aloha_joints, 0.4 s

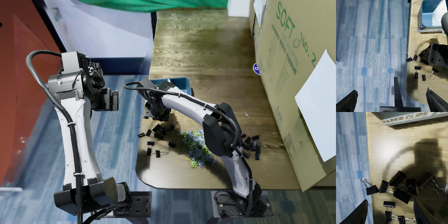R joints 46 126 111 -60 4 49, 350 115 104, 23 15 -96, -5 -99 -16, 61. L joints 13 76 99 -85 5 11, 267 280 321, 48 3 -88, 3 -100 -2, 92. Camera -149 42 866, 57 2 -82, 0 -100 -2
[0.234, 1.328, 1.725, -1.486, 0.094, 0.191, 1.00, 0.798, 2.196, 1.938, -1.049, 0.071, 0.856, 0.66]

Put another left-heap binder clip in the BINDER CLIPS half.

[0.234, 1.328, 1.725, -1.486, 0.094, 0.191, 1.00, 0.879, 2.230, 1.844, -1.079, 0.157, 1.390, 0.67]
